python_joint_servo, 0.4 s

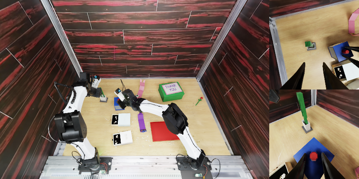R joints 49 133 102 -4 -1 -1, 416 179 93, 52 63 -57, 77 -64 -1, 41. L joints 7 99 87 -49 12 20, 431 330 173, 49 -14 -86, -27 -96 0, 48. Camera -123 50 883, 64 1 -77, 0 -100 -1
right.servo_j([0.848, 2.318, 1.774, -0.063, -0.026, -0.012])
right.gripper.move(0.041)
left.servo_j([0.128, 1.736, 1.523, -0.857, 0.209, 0.350])
left.gripper.move(0.048)

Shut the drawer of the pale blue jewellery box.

right.servo_j([0.853, 2.047, 1.538, -0.052, -0.028, 0.041])
right.gripper.move(0.042)
left.servo_j([0.160, 1.661, 1.340, -0.886, 0.385, 0.751])
left.gripper.move(0.038)
